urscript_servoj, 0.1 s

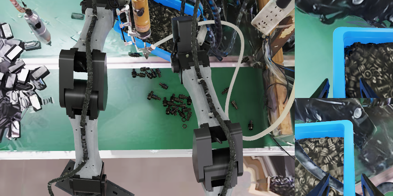R joints 36 137 111 -26 19 31, 515 133 60, 65 9 -75, 2 -99 -10, 51. L joints 23 128 98 -29 18 15, 521 348 56, 57 -9 -82, 2 -99 13, 51. Camera 31 32 1070, 25 13 -96, 47 -88 0
servoj([0.6361, 2.3922, 1.9335, -0.4577, 0.3260, 0.5396]) # right
rq_move(116) # right
servoj([0.4046, 2.2367, 1.7149, -0.5111, 0.3169, 0.2609]) # left
rq_move(115) # left

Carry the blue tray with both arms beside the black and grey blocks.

servoj([0.6361, 2.3922, 1.9335, -0.4577, 0.3247, 0.5386]) # right
rq_move(119) # right
servoj([0.4066, 2.2361, 1.7271, -0.5120, 0.2992, 0.2582]) # left
rq_move(117) # left
